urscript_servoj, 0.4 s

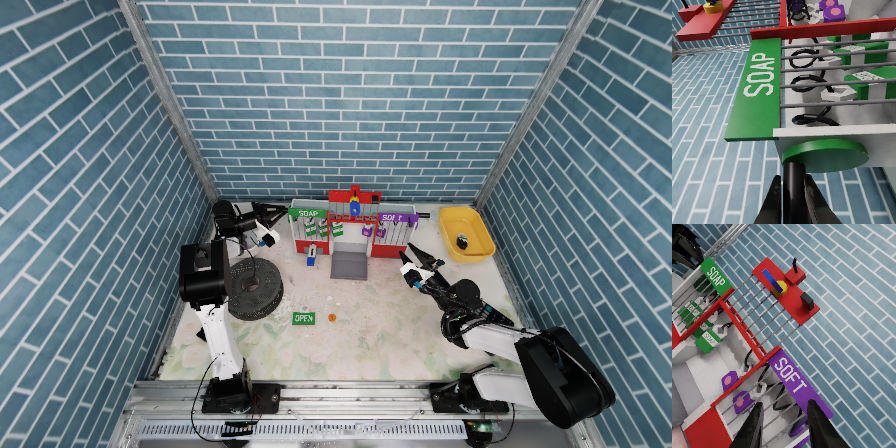R joints 18 74 15 71 -16 -48, 324 -148 243, 81 56 19, 23 -61 76, 32. L joints 11 125 76 54 77 88, 509 230 206, 39 -92 2, 5 0 -100, 17. Camera -126 60 893, 64 -1 -77, 0 -100 1
servoj([0.3203, 1.2981, 0.2605, 1.2394, -0.2714, -0.8362]) # right
rq_move(168) # right
servoj([0.1881, 2.1789, 1.3240, 0.9363, 1.3473, 1.5337]) # left
rq_move(210) # left

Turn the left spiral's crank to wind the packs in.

servoj([-0.0784, 1.2917, 0.3140, 1.1963, -0.9073, -1.0934]) # right
servoj([0.1739, 2.1442, 1.2538, 0.9575, 1.2225, 1.5524]) # left
rq_move(223) # left
